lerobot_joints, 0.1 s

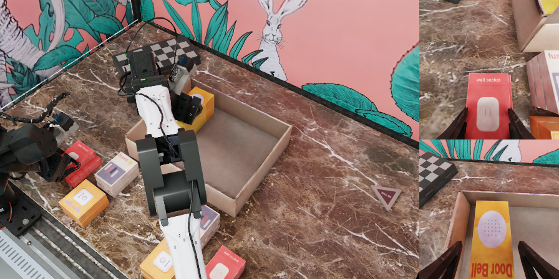R joints 52 142 127 -39 34 36, 450 114 92, 73 4 -68, 6 -100 1, 82. L joints -50 30 14 -46 -32 -42, 161 248 49, 66 3 -75, 1 -100 -3, 52. Camera -98 -377 813, 52 39 -76, 60 -80 0
{"right_j1.pos": 52.4, "right_j2.pos": 142.0, "right_j3.pos": 126.7, "right_j4.pos": -38.5, "right_j5.pos": 34.0, "right_j6.pos": 36.3, "right_grip.pos": 87, "left_j1.pos": -49.9, "left_j2.pos": 30.4, "left_j3.pos": 14.1, "left_j4.pos": -45.8, "left_j5.pos": -31.9, "left_j6.pos": -41.5, "left_grip.pos": 54}

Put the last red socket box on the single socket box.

{"right_j1.pos": 52.4, "right_j2.pos": 142.7, "right_j3.pos": 123.9, "right_j4.pos": -36.1, "right_j5.pos": 34.2, "right_j6.pos": 37.1, "right_grip.pos": 87, "left_j1.pos": -50.1, "left_j2.pos": 31.5, "left_j3.pos": 13.0, "left_j4.pos": -41.4, "left_j5.pos": -30.7, "left_j6.pos": -41.2, "left_grip.pos": 47}
